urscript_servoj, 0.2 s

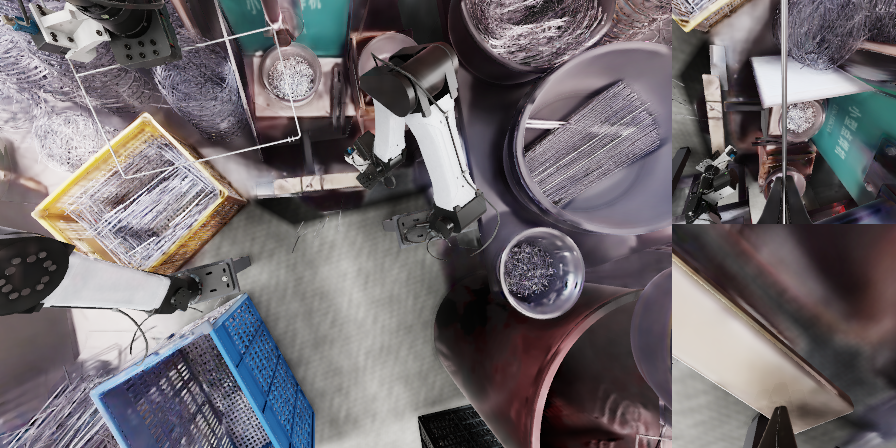R joints 22 153 37 27 0 -12, 193 -231 155, 2 1 -100, 55 -83 0, 0. L joints -27 111 115 -79 -3 -116, 377 132 616, 26 -6 -96, 96 0 26, 4. Camera 59 -12 974, 0 -8 -100, -25 -97 8
servoj([0.3815, 2.6724, 0.6544, 0.4675, 0.0029, -0.2068]) # right
rq_move(255) # right
servoj([-0.4684, 1.9326, 1.9999, -1.3763, -0.0609, -2.0261]) # left
rq_move(245) # left

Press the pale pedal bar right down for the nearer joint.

servoj([-0.4685, 1.9246, 1.9971, -1.3642, -0.0402, -2.0179]) # left
rq_move(255) # left
